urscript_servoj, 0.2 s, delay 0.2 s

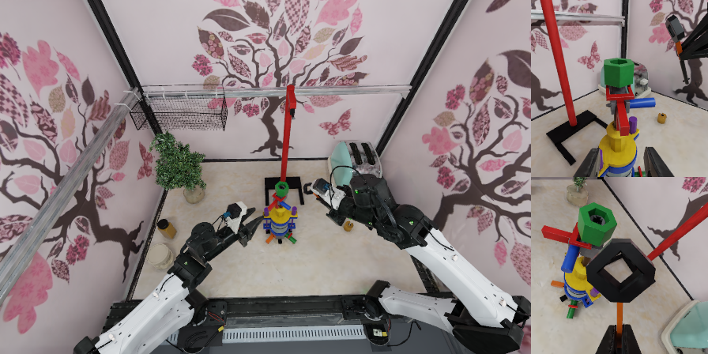R joints 40 61 75 -49 3 -25, 244 -115 342, 67 48 -56, 73 -57 38, 3. L joints -36 40 28 9 14 0, 222 90 294, 64 -77 -4, -77 -64 0, 34. Camera -127 63 894, 65 -1 -76, -3 -100 -1
servoj([0.6950, 1.0684, 1.3143, -0.8533, 0.0455, -0.4435]) # right
rq_move(246) # right
servoj([-0.6367, 0.6947, 0.4948, 0.1620, 0.2524, -0.0017]) # left
rq_move(156) # left

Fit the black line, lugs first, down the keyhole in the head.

servoj([0.8082, 1.2235, 1.5218, -0.4188, 0.0196, -0.1038]) # right
rq_move(255) # right
servoj([-0.6367, 0.6909, 0.4947, 0.1620, 0.2469, 0.0018]) # left
rq_move(153) # left
